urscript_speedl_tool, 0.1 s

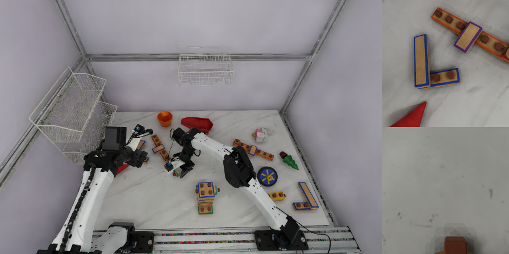R -61 864 431, -37 86 -35, -68 1 74, 56. L -233 647 420, 3 77 63, 89 27 -37, 87. Camera 878, 0 76 65, 100 0 0

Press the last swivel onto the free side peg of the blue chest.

speedl(in_tool([0.000, 0.000, 0.000, 0.00, 0.00, 0.00]), a=5) # right
rq_move(105) # right
speedl(in_tool([0.000, 0.000, 0.000, 0.00, 0.00, 0.00]), a=5) # left
rq_move(19) # left
